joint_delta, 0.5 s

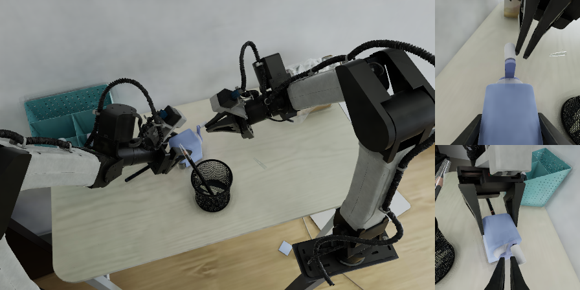R joints 12 104 51 -4 -63 -64, 325 -90 100, 6 92 -38, 99 0 17, 7. L joints -36 105 46 22 28 19, 314 -12 68, 29 -79 -53, -93 -36 1, 57. Camera -122 2 740, 52 -13 -84, -23 -97 0

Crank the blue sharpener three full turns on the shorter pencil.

R502498504496504497499 L500500500500500500488
